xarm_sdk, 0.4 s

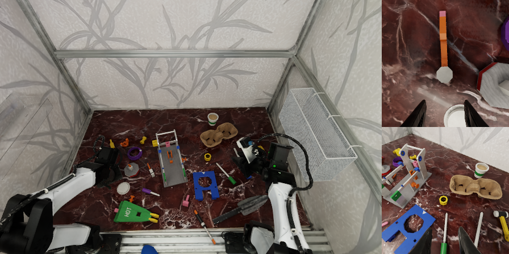R 283 -262 200, 67 55 -50, 63 -77 0, 35. L 263 293 55, 34 20 -92, 47 -88 -2, 48. Camera -121 -72 892, 63 0 -78, -1 -100 0
right.set_servo_cartesian([283.5, -262.2, 200.1, 179.5, -59.8, 39.8])
right.set_gripper_position(317)
left.set_servo_cartesian([263.1, 292.6, 54.8, -179.0, -23.3, 27.6])
left.set_gripper_position(437)

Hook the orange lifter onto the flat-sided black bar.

right.set_servo_cartesian([283.5, -262.1, 200.1, 179.5, -59.7, 39.7])
right.set_gripper_position(313)
left.set_servo_cartesian([266.1, 295.6, 58.9, -180.4, -37.1, 30.3])
left.set_gripper_position(441)
